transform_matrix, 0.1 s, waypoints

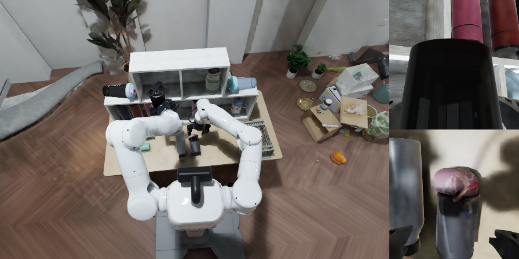R 474 -25 132, -10 18 -98, 11 -98 -19, 78. L 570 192 365, 83 39 -41, -42 91 0, 73. Camera -185 7 1361, 50 -2 -87, -3 -100 0
right matrix: 0.990 0.105 -0.097 0.474 0.121 -0.977 0.178 -0.025 -0.076 -0.188 -0.979 0.132; gripper: 0.078
left matrix: -0.368 -0.423 0.828 0.570 -0.171 0.906 0.387 0.192 -0.914 0.000 -0.405 0.365; gripper: 0.073

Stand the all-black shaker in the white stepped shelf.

right matrix: 0.989 0.106 -0.099 0.467 0.122 -0.977 0.173 -0.018 -0.078 -0.183 -0.980 0.086; gripper: 0.079
left matrix: -0.366 -0.424 0.828 0.633 -0.177 0.906 0.386 0.219 -0.914 -0.006 -0.406 0.369; gripper: 0.031
